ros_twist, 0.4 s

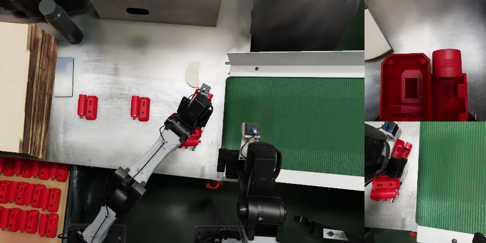R 304 -243 303, 50 0 -87, -3 -100 -2, 94. L 475 -137 16, 46 -24 -85, -47 -88 0, 71. Camera 286 -92 1083, 12 1 -99, 0 -100 -1

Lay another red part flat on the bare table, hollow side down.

right_twist: {linear: {x: 0.065, y: 0.022, z: -0.005}, angular: {x: 0.16, y: -0.14, z: -0.09}}
right_gripper: {position: 0.095}
left_twist: {linear: {x: -0.007, y: 0.002, z: 0.038}, angular: {x: 0.00, y: 0.02, z: 0.00}}
left_gripper: {position: 0.061}
